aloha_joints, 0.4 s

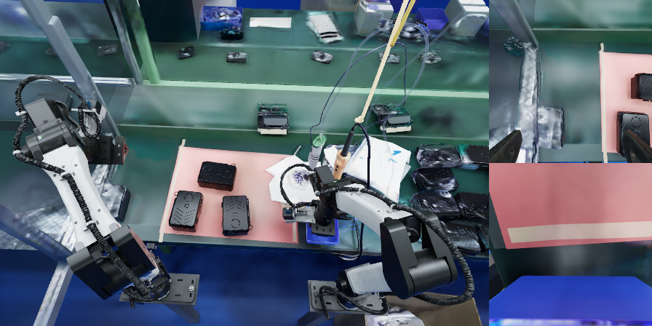R joints 18 80 39 -47 -4 -67, 190 -184 15, 0 7 -100, 100 -7 0, 4. L joints 38 75 84 -68 22 32, 279 395 266, 61 -1 -80, -1 -100 1, 94. Camera -164 23 891, 56 2 -83, 5 -100 1
[0.656, 1.312, 1.458, -1.182, 0.385, 0.552, 1.00, 0.322, 1.401, 0.679, -0.823, -0.069, -1.177, 0.05]

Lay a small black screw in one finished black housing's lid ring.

[0.656, 1.312, 1.458, -1.182, 0.385, 0.552, 1.00, 0.322, 1.356, 0.775, -0.988, -0.066, -1.177, 0.00]
